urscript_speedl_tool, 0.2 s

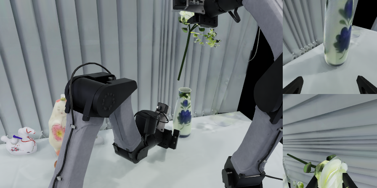R 150 85 753, -47 36 80, 1 -91 41, 34. L 95 486 715, 52 27 81, 84 0 -54, 92. Camera 560, 0 43 90, 100 0 0

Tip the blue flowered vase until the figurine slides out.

speedl(in_tool([-0.040, 0.010, -0.019, -0.03, 0.02, -0.01]), a=5) # right
rq_move(255) # right
speedl(in_tool([-0.002, 0.000, 0.000, -0.01, -0.01, 0.00]), a=5) # left
rq_move(0) # left
